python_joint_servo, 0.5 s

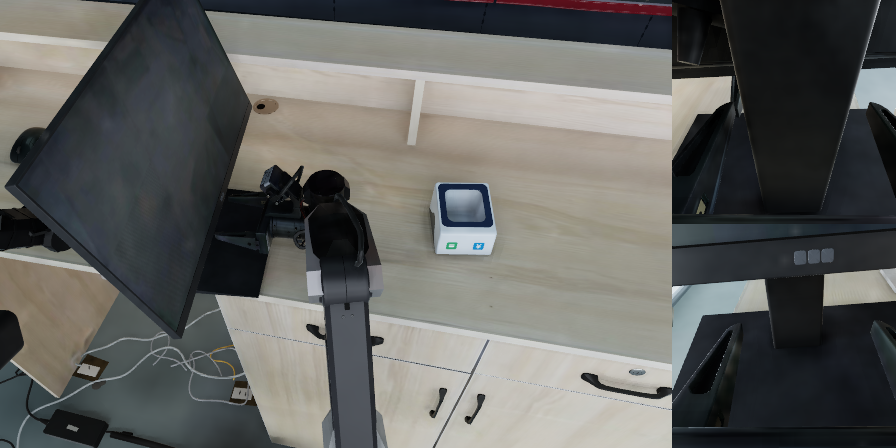R joints 7 131 -55 -73 76 3, 408 -133 70, 12 99 0, 99 -12 -5, 78. L joints -29 143 -99 -43 -68 2, 405 -68 104, -13 -99 0, -99 13 -1, 80. Camera -124 -321 690, 64 1 -77, 0 -100 -1
right.servo_j([0.123, 2.284, -0.961, -1.274, 1.333, 0.045])
right.gripper.move(0.078)
left.servo_j([-0.515, 2.497, -1.724, -0.750, -1.183, 0.035])
left.gripper.move(0.080)

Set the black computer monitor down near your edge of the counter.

right.servo_j([0.068, 2.272, -0.926, -1.342, 1.385, 0.072])
right.gripper.move(0.079)
left.servo_j([-0.557, 2.537, -1.824, -0.688, -1.132, 0.033])
left.gripper.move(0.081)
